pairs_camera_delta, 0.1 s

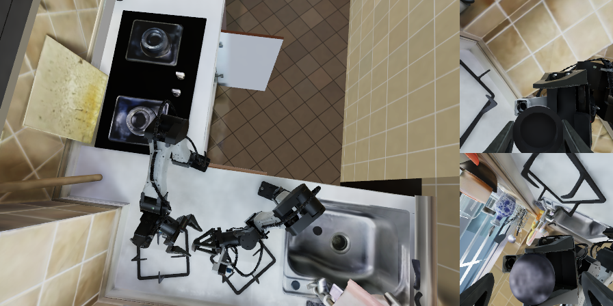R -130 320 809, 74 61 29, 33 -70 63, 90. L -115 331 808, -98 12 -13, 2 -67 -74, 47. Camera 1070, 0 -15 -99

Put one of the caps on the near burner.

R: position x=+0 y=+6 z=-1 rotation rx=+0.5 ry=-1.5 rz=+2.7 grip=+1 | L: position x=+0 y=+0 z=+0 grip=-43
